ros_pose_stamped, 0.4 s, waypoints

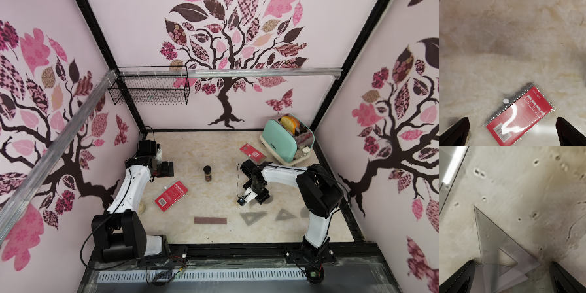R 261 -118 16, 0 -1 -100, 79 62 0, 79. L 327 337 164, 45 3 -89, 8 -100 0, 92. Camera -129 64 881, 64 -1 -76, -2 -100 -1
right_pose: {position: {x: 0.2614, y: -0.1178, z: 0.0158}, orientation: {x: 0.438, y: 0.899, z: -0.003, w: 0.003}}
right_gripper: {position: 0.0785}
left_pose: {position: {x: 0.3272, y: 0.3374, z: 0.1641}, orientation: {x: -0.972, y: -0.039, z: -0.234, w: 0.008}}
left_gripper: {position: 0.0919}

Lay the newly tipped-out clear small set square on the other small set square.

right_pose: {position: {x: 0.2595, y: -0.1183, z: 0.0084}, orientation: {x: 0.441, y: 0.897, z: -0.001, w: 0.003}}
right_gripper: {position: 0.0740}
left_pose: {position: {x: 0.3273, y: 0.3373, z: 0.1644}, orientation: {x: -0.971, y: -0.039, z: -0.234, w: 0.008}}
left_gripper: {position: 0.0920}
